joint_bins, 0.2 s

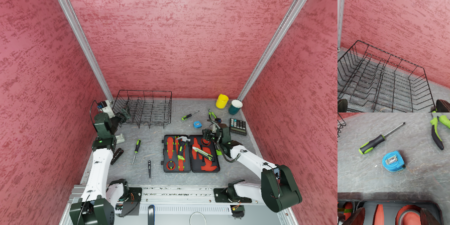R joints 16 73 35 0 1 23, 350 -203 112, 75 21 -63, 1 -95 -30, 64. L joints 10 58 49 -2 12 -24, 368 330 312, 98 -4 -21, 5 -90 43, 99. Camera -113 58 898, 62 0 -78, 1 -100 1

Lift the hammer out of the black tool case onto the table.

144 143 156 90 128 146 164 128 128 128 128 128 128 255
